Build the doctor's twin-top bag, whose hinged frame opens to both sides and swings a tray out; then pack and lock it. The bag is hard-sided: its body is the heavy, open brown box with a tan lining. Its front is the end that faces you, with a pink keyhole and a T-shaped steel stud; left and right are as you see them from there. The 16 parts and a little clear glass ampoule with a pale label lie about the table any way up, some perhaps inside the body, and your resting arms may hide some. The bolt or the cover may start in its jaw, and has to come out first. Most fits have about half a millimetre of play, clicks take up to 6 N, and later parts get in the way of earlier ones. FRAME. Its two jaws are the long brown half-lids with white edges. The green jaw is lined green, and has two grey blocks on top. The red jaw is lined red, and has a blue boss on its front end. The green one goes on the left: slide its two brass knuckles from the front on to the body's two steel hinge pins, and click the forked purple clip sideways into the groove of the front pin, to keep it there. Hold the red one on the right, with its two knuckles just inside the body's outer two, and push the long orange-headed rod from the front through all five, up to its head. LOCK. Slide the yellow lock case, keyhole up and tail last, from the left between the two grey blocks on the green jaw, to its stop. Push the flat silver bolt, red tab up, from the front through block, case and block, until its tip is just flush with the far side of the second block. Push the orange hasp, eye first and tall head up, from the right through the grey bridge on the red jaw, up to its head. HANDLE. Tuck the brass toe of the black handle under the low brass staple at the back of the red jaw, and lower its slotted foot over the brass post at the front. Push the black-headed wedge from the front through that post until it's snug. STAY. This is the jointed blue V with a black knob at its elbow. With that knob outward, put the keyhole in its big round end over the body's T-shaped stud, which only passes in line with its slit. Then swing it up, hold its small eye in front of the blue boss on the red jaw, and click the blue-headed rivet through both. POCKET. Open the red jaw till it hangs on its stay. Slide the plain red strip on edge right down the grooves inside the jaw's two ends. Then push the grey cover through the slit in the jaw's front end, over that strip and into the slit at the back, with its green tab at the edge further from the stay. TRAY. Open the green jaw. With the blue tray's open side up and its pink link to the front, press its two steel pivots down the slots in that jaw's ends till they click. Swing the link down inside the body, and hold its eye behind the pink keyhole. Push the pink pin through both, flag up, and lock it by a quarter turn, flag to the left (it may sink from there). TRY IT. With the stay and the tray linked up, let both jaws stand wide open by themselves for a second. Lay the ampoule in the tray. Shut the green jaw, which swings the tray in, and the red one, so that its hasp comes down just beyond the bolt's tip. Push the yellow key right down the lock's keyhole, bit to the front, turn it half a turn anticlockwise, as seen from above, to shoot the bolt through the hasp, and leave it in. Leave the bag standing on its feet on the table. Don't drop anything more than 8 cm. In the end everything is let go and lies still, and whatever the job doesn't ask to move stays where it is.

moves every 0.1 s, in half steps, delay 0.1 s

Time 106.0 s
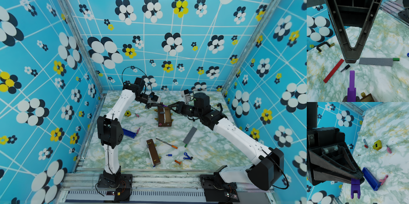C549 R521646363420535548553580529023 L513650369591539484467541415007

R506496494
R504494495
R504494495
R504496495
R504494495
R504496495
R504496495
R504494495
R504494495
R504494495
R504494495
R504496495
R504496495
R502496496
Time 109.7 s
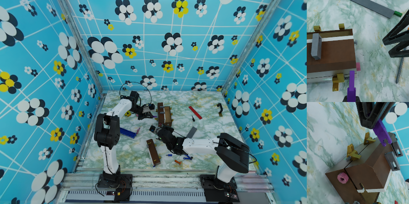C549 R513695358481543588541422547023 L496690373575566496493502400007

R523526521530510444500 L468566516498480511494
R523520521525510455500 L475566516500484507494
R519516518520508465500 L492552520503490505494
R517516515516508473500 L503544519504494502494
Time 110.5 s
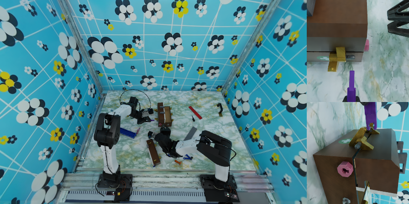C549 R516702363496531595507405531023 L492703374572570503502501400007

R512510504505506497500 L505522504
R512512504503508498500 L502522503
R513514501502508496500 L501522502
R513514501501508497500 L501522502
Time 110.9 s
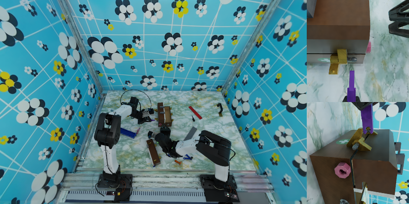C549 R516701363496530595507405530023 L493703375572570503503502400007

R511514502501508497500 L501522502
R511514502501506497500 L501522502
R511514502501506497500 L503522501
R511514502501506497500 L503522501
R510514501501506497500 L501518502
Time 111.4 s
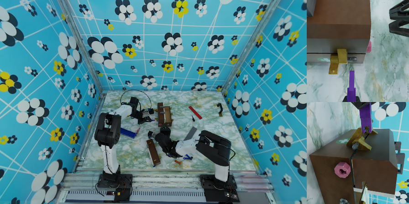C549 R516701363496530595507405530023 L493704375572570503503501400007

R510514501501506497500 L501514502
R510512501501506497500 L503512501
R510510501501506497500 L503512501
R510512501501506497500 L501514502
R508510502502506499500 L503512501
R508512502 L501512502
R507510500 L501514502
R507510500 L503512501
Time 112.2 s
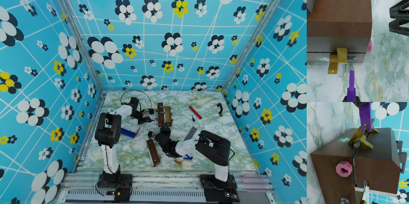C549 R517702363497530595506405530023 L493705375572570503503501400007

R507508500 L501512502
R507508500 L501512502
R507508500 L501512502
R507508500 L501512502
R507508500 L501512502
R506508501 L501510502
R504506499 L501504502
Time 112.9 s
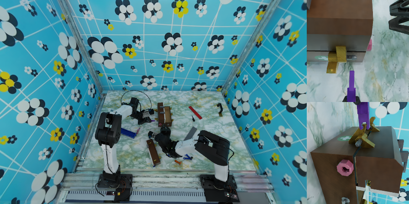C549 R517702363498529596506405529023 L493706374571570502503500400007

hold
hold
hold
hold
L505502504504500502494
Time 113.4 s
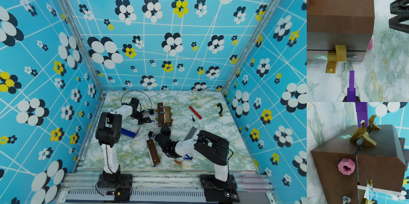C549 R518703363499529596506404529023 L493706374571570502503499400007

L510504508505498504494
L514508510506498506494
L510508508505498504494
L506506506
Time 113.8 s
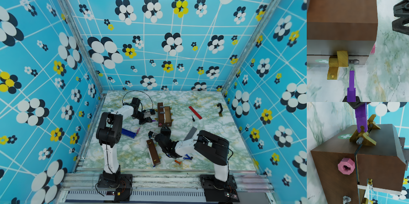C549 R518703363499529596507404529023 L495707375570571504503502400007

L507506503
L504506499
L503506498
L501504497
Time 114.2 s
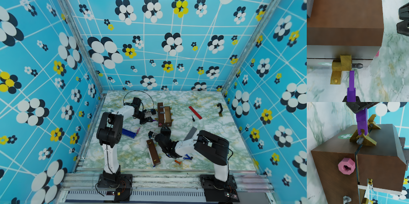C549 R518703363499529596507404529023 L495707376569572505504503400007

L501504497
L501504497
L501504497
L502504496
L502504496
L501504497
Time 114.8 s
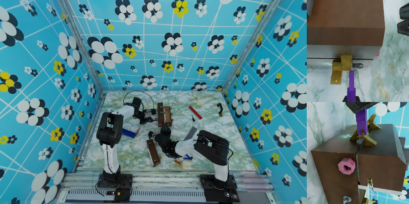C549 R518703363499529596507404529023 L495707376569572505504503400007

L501502497
L501502497
L502502496
L501502497
L501502497
L501502497
L502502496
L501502497
hold
L501502497
L501502497
L501502497
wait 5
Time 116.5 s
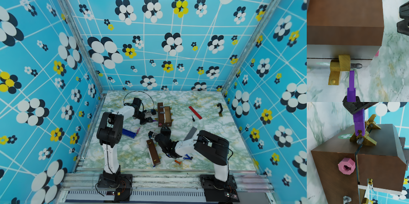C549 R518703363499529596507404529023 L496708376569572505504503400007

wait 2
L503498501
L506498501
L506498501
L504500499
L503500501
hold
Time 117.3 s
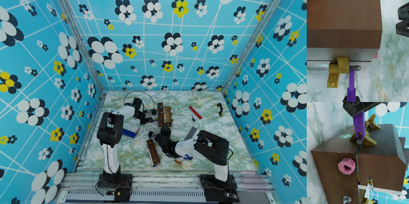C549 R518703363499529596507404529023 L496708376569572505504503400007

hold
hold
L503498501502500499494
L506498501
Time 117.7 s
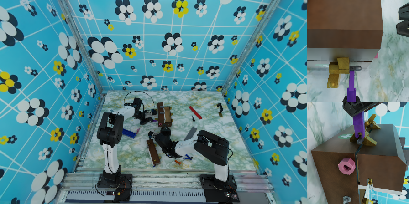C549 R518703363499529596507404529023 L496708376569572505504503400007

L508498502
L511498502
L510498501
L508498502
